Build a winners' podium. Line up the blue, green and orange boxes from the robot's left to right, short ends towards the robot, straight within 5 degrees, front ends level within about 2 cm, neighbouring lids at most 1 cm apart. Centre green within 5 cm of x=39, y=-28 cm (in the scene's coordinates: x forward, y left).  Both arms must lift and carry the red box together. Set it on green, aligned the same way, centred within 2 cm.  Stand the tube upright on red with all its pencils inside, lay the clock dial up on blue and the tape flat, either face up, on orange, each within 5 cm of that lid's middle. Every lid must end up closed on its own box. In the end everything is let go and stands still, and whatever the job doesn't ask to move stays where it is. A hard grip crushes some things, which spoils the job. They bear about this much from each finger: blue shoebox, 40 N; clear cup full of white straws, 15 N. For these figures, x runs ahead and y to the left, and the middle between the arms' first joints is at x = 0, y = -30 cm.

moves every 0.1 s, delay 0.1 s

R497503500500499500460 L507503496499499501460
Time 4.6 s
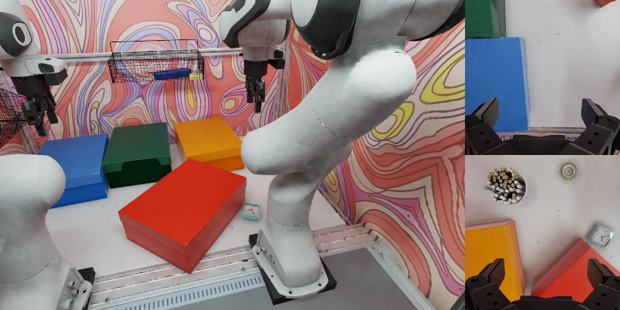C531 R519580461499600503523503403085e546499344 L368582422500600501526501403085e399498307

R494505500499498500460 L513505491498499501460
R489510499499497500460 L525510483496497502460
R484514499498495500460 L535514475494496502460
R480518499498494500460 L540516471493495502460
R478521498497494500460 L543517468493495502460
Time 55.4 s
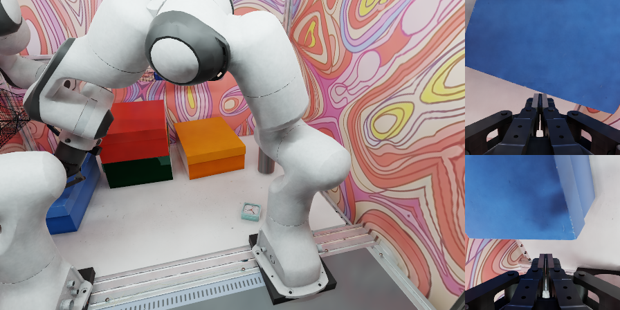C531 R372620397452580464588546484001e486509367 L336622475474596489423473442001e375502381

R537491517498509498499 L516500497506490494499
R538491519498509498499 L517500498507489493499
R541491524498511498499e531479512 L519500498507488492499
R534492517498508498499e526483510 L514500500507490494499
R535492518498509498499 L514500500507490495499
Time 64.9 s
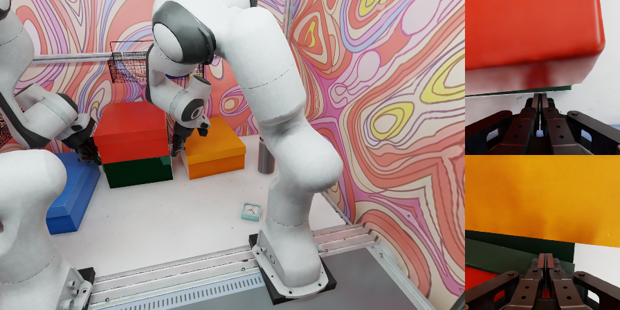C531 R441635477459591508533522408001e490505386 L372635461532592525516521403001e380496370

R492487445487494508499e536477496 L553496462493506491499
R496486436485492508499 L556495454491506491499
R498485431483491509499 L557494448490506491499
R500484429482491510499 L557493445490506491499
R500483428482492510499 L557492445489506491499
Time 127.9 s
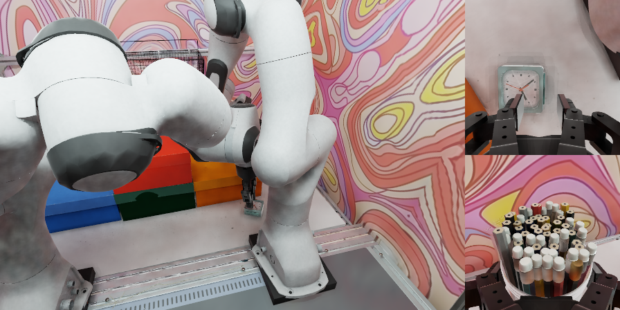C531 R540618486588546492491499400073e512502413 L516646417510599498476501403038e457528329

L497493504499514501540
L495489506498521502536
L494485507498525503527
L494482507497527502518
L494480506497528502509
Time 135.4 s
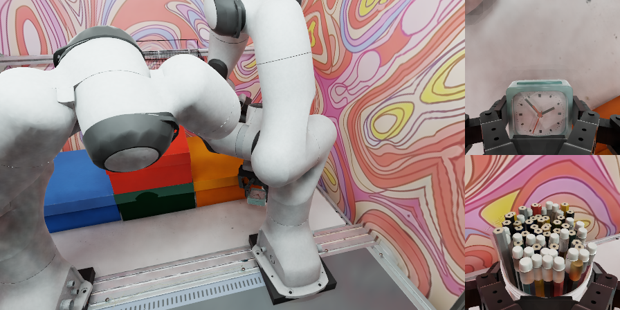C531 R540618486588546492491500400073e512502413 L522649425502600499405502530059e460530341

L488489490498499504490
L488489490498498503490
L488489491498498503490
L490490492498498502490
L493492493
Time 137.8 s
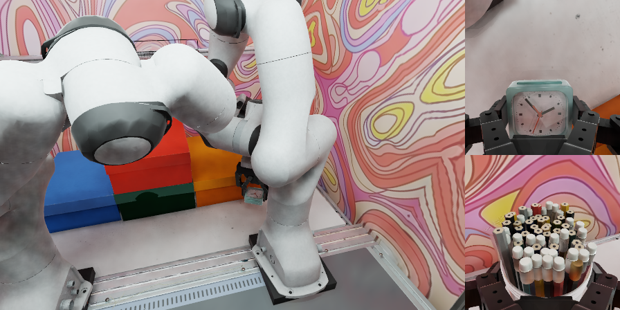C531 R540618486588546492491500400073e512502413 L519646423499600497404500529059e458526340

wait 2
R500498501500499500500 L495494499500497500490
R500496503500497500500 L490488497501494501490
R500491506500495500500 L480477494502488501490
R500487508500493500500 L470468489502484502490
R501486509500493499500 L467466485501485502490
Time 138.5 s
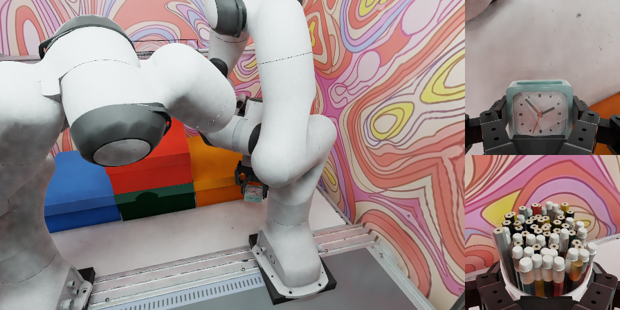C531 R540617487588547493492500400073e513501413 L518643424498600500402499521059e457526339

R501484510499492499500 L463463480500483502490
R501484511499491499500 L460462477500482502490
R501485510498491499500 L461466478499483501490
R500484510498491499500 L460466476499483501490
R500484510499490499500 L459467476499482501490
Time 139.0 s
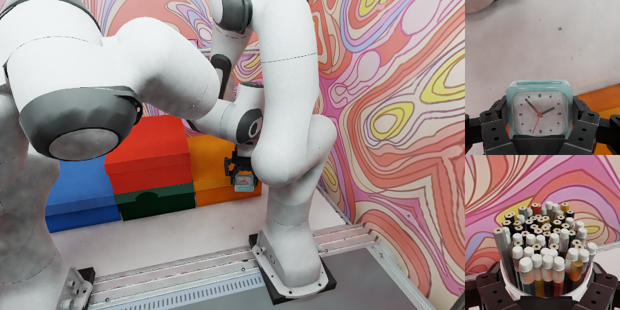C531 R540612490588547499498501400073e515499410 L509630422496600505400496499059e450518330

R500485510499491499500 L461470477499483502490
R499485510499491499500 L461470476499482501490
R499484511499490499500 L460470477499481501490
R499485511499490499500 L462474478498483501490
R499485511498490499500 L461474478498483502490
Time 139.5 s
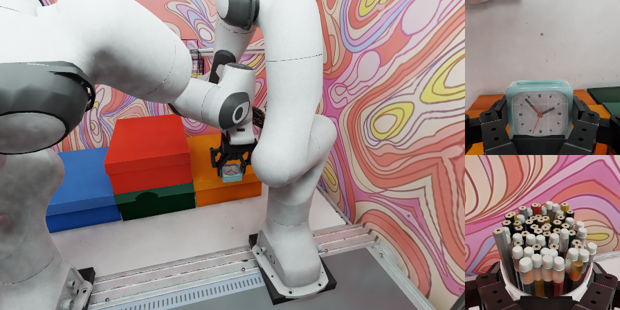C531 R540607493588547505505501400073e518497407 L498617418493599508403495476059e440511321

R499484511498490499500 L460474479498482502490
R499485510499491499500 L463477481499483502490
R498484510499490499500 L461476482500483502490
R497484510499490499500 L459475483501482503490
R496485509499490499500 L460478485501483504490
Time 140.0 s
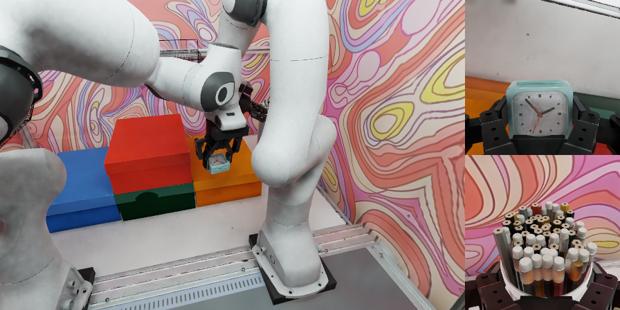C531 R540602496587547512513501401073e522495404 L488605413491599506411495455059e431508313

R492483507499489499500 L457479488502483504490
R487480506498487498500 L453480489502482503490
R485480505498487498500 L453482491502484502490
R480478502499485498500 L450484492501484501490
R476476500499484498500 L448487492500484500490
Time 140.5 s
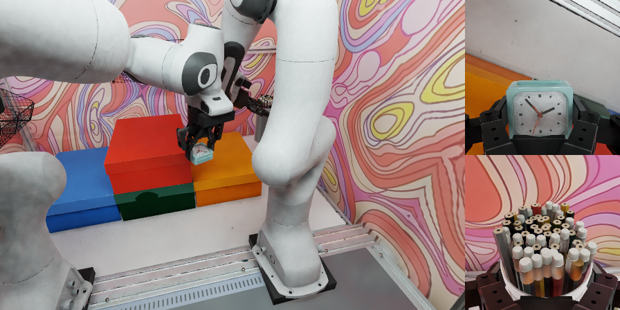C531 R536596498585548521524501403073e526494400 L475595411489599506423495436059e427510303

R475475498499484498500 L448489492500484499490e485508476
R471473495499483498500 L446492493499485498490e485507478
R469471494499482498500 L445494493499485497490
R467469493499482498500 L444495494498485497490
R476475494499486497500 L456499493498489498490
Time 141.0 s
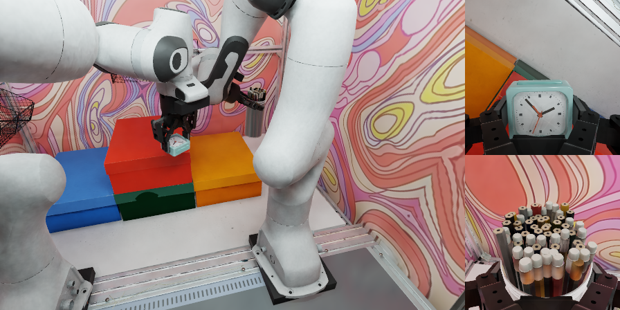C531 R525589497580548537541502409073e531491393 L459589411491599505437499422059e423512296

R476475493499486497500 L456499493498490498490
R474474493499485496500 L455499493498489498490
R469472493499483496500 L449498493498488497490
R476476495500487496500 L458500493498490498490
R474475494500486496500 L457499493498490497490
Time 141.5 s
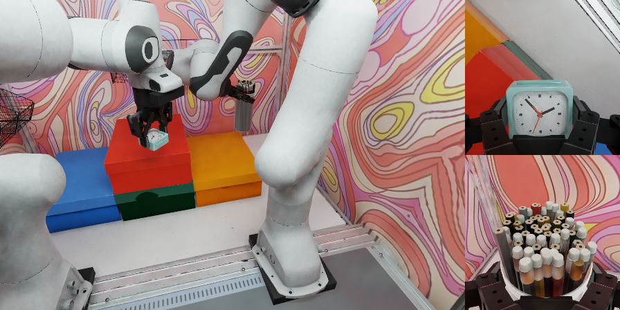C531 R514581494572549549556502417073e538490386 L444585413495600504450501413059e422514293

R473474494500485496500 L454499493498489497490
R469472493500483496500 L448497494498487497490
R475477495500486496500 L457500494498490498490e498504495
R473476495500486497500 L456500495498489498490e500502497
R471476495500485497500 L455500495497489497490
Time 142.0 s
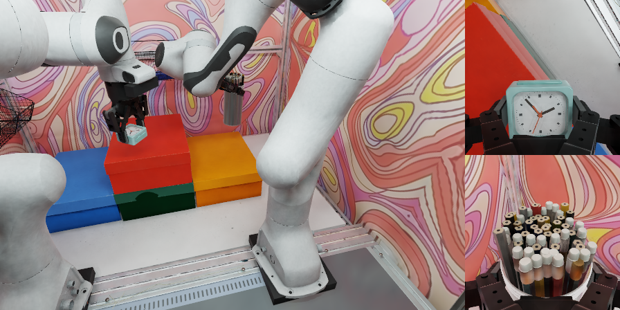C531 R503573491564548560568502427073e543490381 L430582413499600505463504407059e422516291

R466474495500483497500 L450499495497487496490
R472479496500486497500 L460501494497490497490
R469480494500485497500 L459505496497489497490
R465480494500483497500 L458507497496488497490
R461480493500482497500 L455509498496487497490
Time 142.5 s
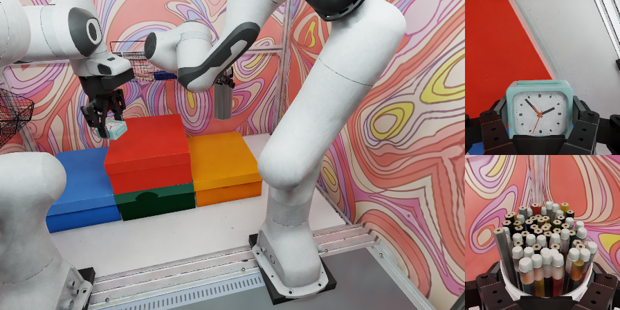C531 R493565489554548569578502438073e547491378 L416579415503600505477506403059e423516292

R457481490500481498500 L453514501496485497490
R455483488500481498500 L455519504496484497490
R456485488500482497500 L459522507496484498490
R455489487501482497500 L462529512496484498490
R454492486501482497500 L464535516496483499490
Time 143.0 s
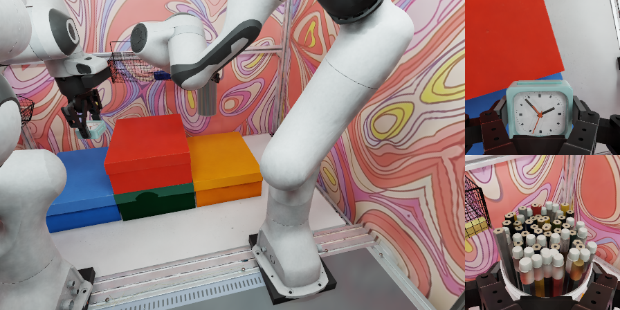C531 R478560484539548578589502454073e550491376 L400580418504600505497506400059e428514298

R454494486501483497500 L466538517496484499490
R453495484501483497500e494499498 L468542518496483499490
R452496484501483497500e492499499 L469544519496483499490
R452497484501483497500 L471545520496483499490
R452498485501484497500 L472546520496483498490
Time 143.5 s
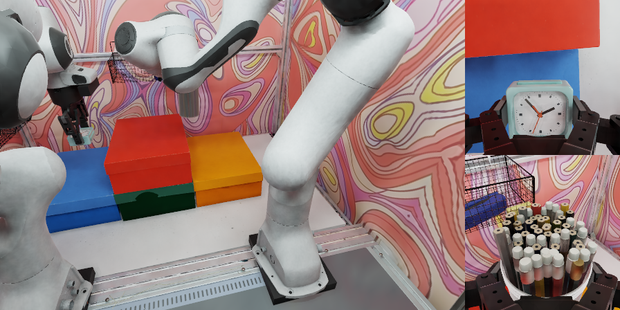C531 R462558476523548585596502472073e550491375 L387590425502600505519505402059e428507311

R451499486501484497500 L473546520496483497490
R450500486501484497500 L474545521497483497490
R447500486501484497500 L475544522497482497490
R445499487501484497500 L476544523497482497490
R445498487501484497500 L477542524497483496490
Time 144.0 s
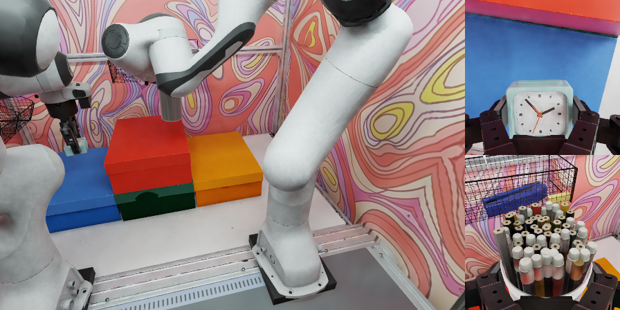C531 R447558468507547588599503490073e548491375 L376603432500600505541504409059e424499328

R445500488501484497500 L477544523497484496490
R445502488501485496500 L476545523497484497490
R453503492501487496500 L482540518497487497490
R462510496501490497500 L489540514497491496490
R470516499501493497500 L495538510498495496490
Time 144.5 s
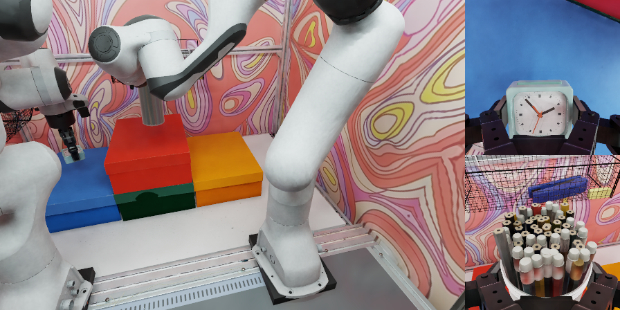C531 R432559462493548588600502507073e545491376 L366614440499600504560503420059e413494345

R477515502501495497500 L499531506498497497490
R481517503502497498500 L502529502498499497490
R484517503 L504526500
R485513503 L504522499
R487513503 L504520498
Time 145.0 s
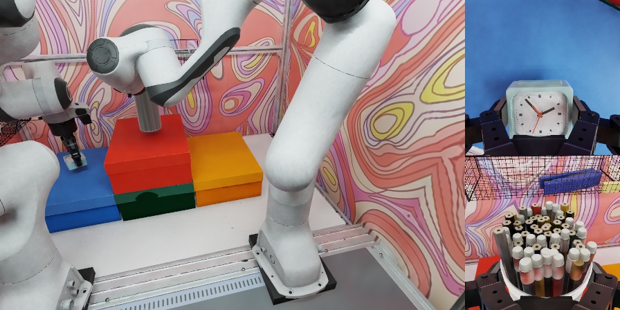C531 R429564461491547588599500510073e540490378 L364622442500600503563502422059e403492353

R488512502 L503519497
R488509502 L503517497
R489510502 L503517496
R490511502 L503517496
R490510502 L503516496
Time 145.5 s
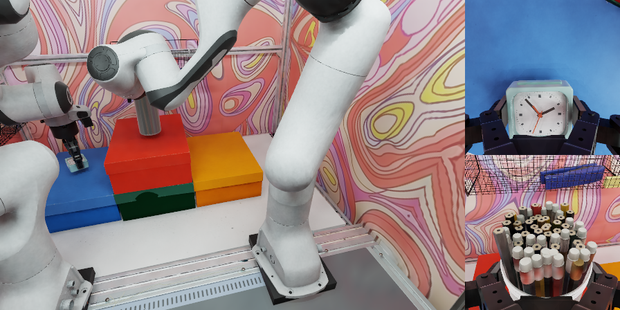C531 R428567461491547588599500510073e538490379 L364624443501600503563502422059e400492355

R491510499 L503515495
R491508497 L504514495
R491507497 L504513495
R491506497 L504512495
R492505498 L503512495
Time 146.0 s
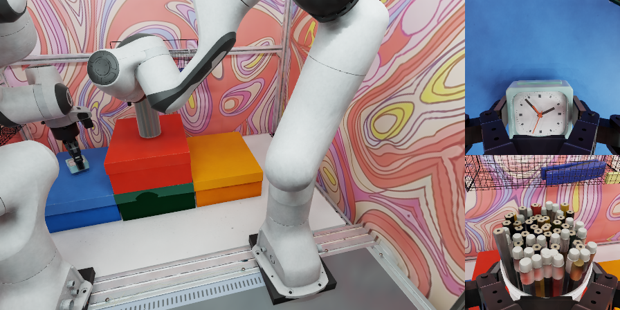C531 R428569461491547588599500510073e537490379 L364626443501600503563501422059e398492356

R492505499 L502511495
R493505499 L502508496
R493505500 L501505497
R493505500 L500502498
R493505500
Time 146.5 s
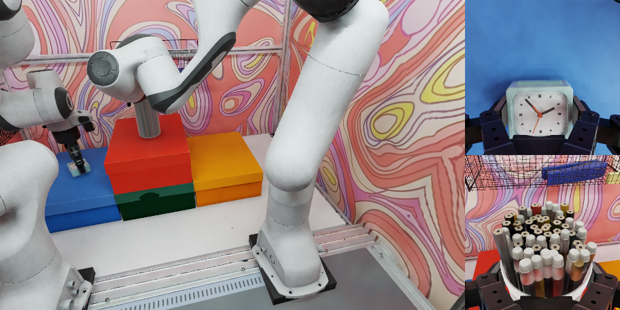C531 R427569460490547588599500511073e537490379 L365629442503600502563500422059e396492357

R494504500
R496504501 L499498500
R497504501 L499498499
R497504501 L499498499
R497504501 L499498499
R497504501 L499498499
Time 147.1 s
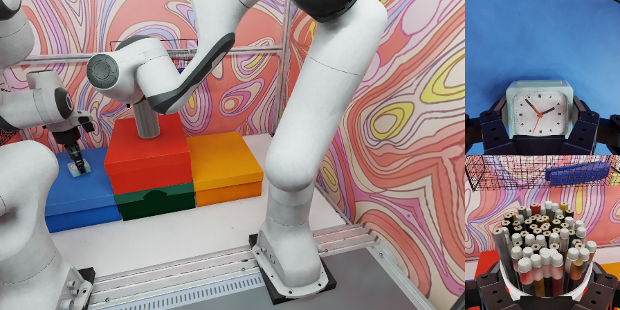C531 R426569460489546588599500512073e536490379 L365629442503600502563500422059e395492357

R498504500 L499498499
R499504500
R500504499
R500504499
R500504499
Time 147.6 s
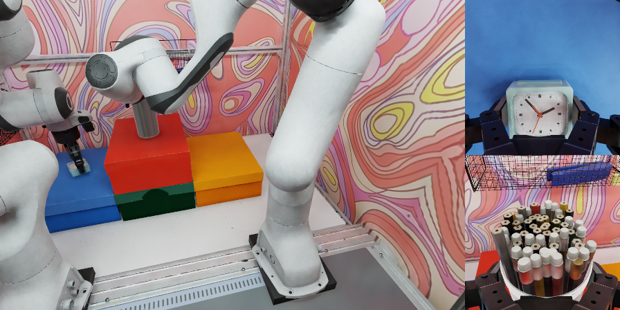C531 R426570460490546588599500512073e536490380 L365628442502600502563500422059e396492357

R500504499
R500503499
R500503499
R501503499
R501503499
R501503499
R501503499
R501503499
R501503499499500500512 L502500500500500499526
R501502499499500500512 L502500500500500499526
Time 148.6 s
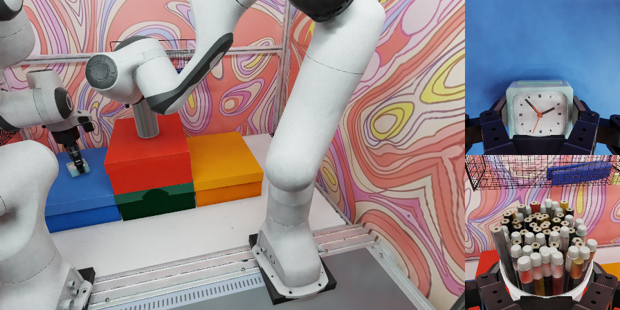C531 R426570460490546588599499512075e535490380 L365628442502600502563500422059e396492357

R501500500499500500509 L502500500500500499526
R502496501 L501500500500500499516
R502494501 L501500500500500500507
R502495501
R502496500
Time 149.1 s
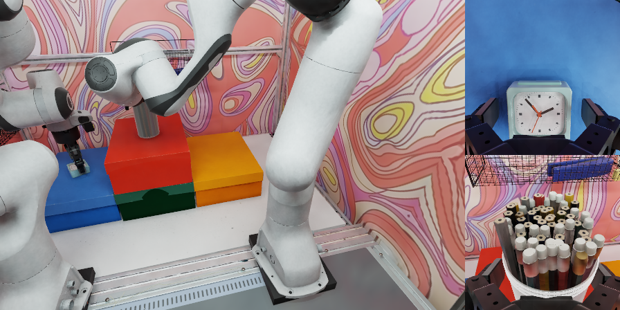C531 R425571460490546588599500512085e534490380 L365628442502600502563500422085e396492357

R503497499
R503497499
R503498499
R503499499
R503501499
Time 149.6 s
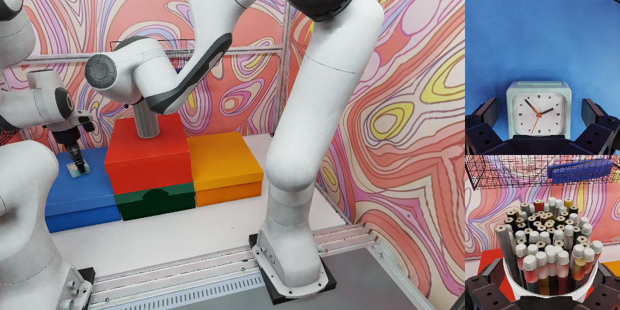C531 R425570460490547588599500512085e535490380 L365628442502600502563500422085e396492357

R502501500
R502502500
R502500496 L499497500
R503498493 L499495500
R503491483 L500487500
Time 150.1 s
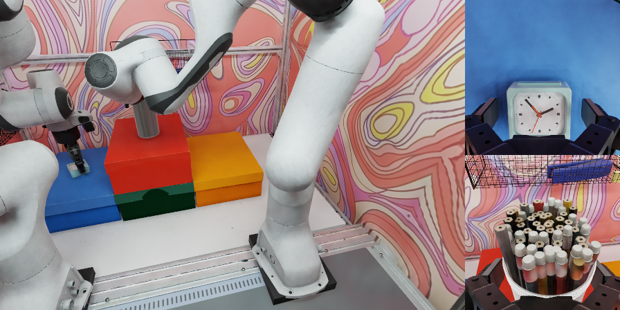C531 R426570460490547588599500512085e536490380 L365628442502600502563500422085e397492356

R503484473 L500480500
R504480465 L499474501
R507477461 L498470502
R512480463500501499500 L498471502
R516484465497501497500 L498474502
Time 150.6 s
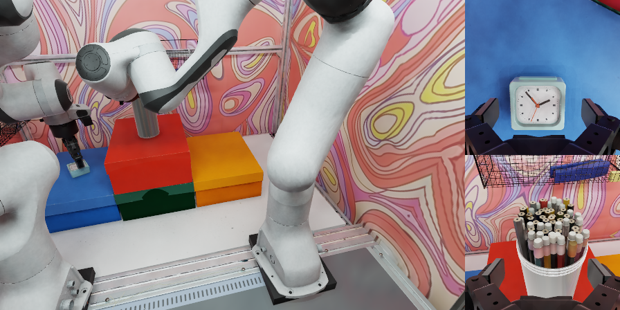C531 R426566451488549587599500513085e541490377 L365622441502600502563500423085e403492353

R522491470493501496485 L499479501
R526495474490502494485 L499484501
R532502477487502492488 L499489501
R536508479484501491500 L499493502
R539512481481501490500 L499496502
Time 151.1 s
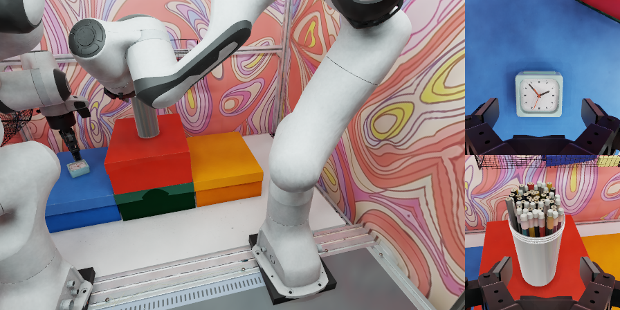C531 R433564440492561579599496513070e550491375 L365615441501600502563501423085e409493349

R541515482479501490500 L500498502
R541516483478501490500 L500498502
R541516483477501490500 L500498502
R543517486477501490500 L500498502
R546518490477501490500 L500499502
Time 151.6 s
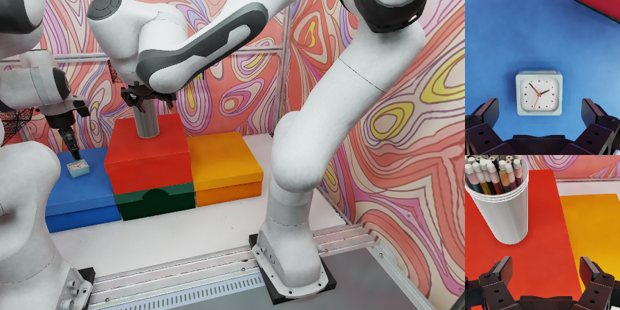C531 R446570434501582558598489514069e560494376 L365615441501600502563501422085e410493348

R547519497479501491500
R548520502480501491500e521508502
R541517503484501493500e517507501
R540516507485501494500
R541515511486502494500
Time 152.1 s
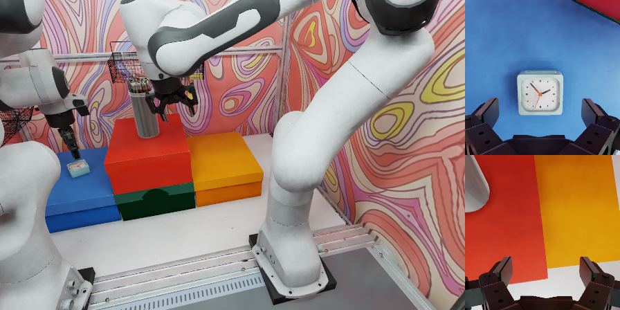C531 R462577434510594534597483517069e568496378 L365614442501600502563501422085e409493348

R544516515485502494500
R546517517485503494500
R546517518485503495500
R546517517485503495500
R534512512489502495500
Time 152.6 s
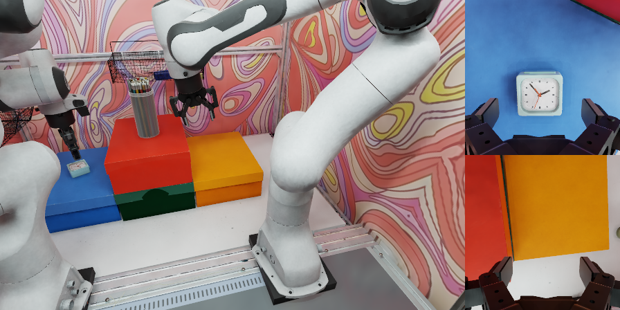C531 R477584441516598515597482518069e572498379 L365615442502600502563500422085e409493348

R534512512489502495500
R535512513488502494500
R541514516486503494500
R533511514489503494500
R533511517489503494500e482492503
